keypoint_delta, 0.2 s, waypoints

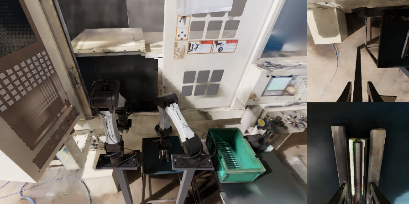R 76 984 648, 0 100 7, 100 -1 7, 37. L -192 763 644, -1 100 4, 100 0 5, 26. Camera 890, 0 62 78, 100 0 0

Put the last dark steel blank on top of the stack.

R493479514495500500505500499 L500500499500501501500501501
